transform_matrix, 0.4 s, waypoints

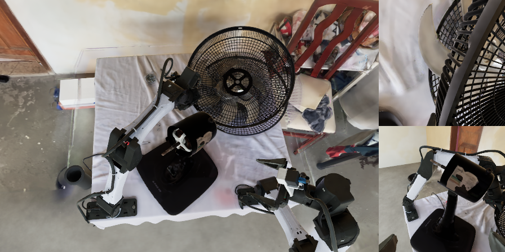R 1 -174 421, 45 88 -15, 89 -45 2, 92. L 390 -50 165, 32 -37 -87, 29 -83 47, 10. Camera -131 53 1143, 38 -7 -92, -9 -99 4
right matrix: 0.050 0.891 0.452 0.001 0.148 -0.454 0.878 -0.174 0.988 0.023 -0.154 0.421; gripper: 0.092
left matrix: 0.900 0.294 0.322 0.390 0.407 -0.834 -0.374 -0.050 0.159 0.467 -0.870 0.165; gripper: 0.010

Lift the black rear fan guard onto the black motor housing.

right matrix: 0.050 0.891 0.450 0.001 0.148 -0.453 0.879 -0.174 0.988 0.023 -0.154 0.421
left matrix: 0.853 0.250 0.458 0.386 0.461 -0.772 -0.437 -0.051 0.245 0.584 -0.774 0.241; gripper: 0.000
